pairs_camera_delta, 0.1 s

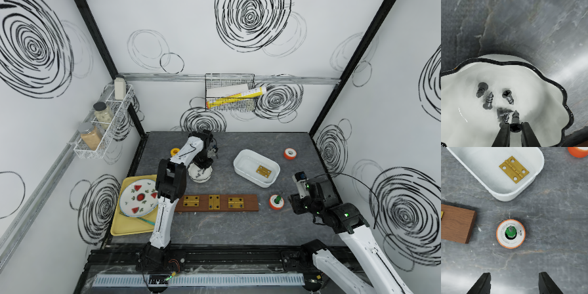R 308 209 752, -15 6 99, 97 -16 16, 45. L -94 117 993, -1 64 76, 78 48 -39, 12. Camera 900, 2 -64 -77

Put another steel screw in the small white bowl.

R: position x=+0 y=+0 z=+0 rotation rx=-0.1 ry=+0.0 rz=+0.0 grip=+1 | L: position x=-5 y=+6 z=+18 rotation rx=-0.8 ry=-0.4 rz=+0.4 grip=+15
